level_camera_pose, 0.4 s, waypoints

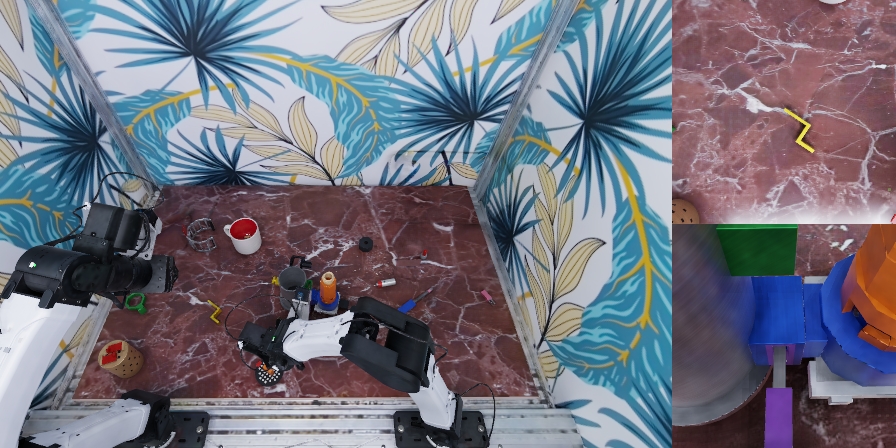R -71 850 353, 15 69 71, 98 -1 -20, 10. L -338 593 339, -1 87 49, 100 0 1, 52. Camera 883, 1 78 62, 100 -1 0
R482713338515569571598499480010 L415648335499587549600500501052

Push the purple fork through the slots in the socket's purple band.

R483713340515568571598500479000
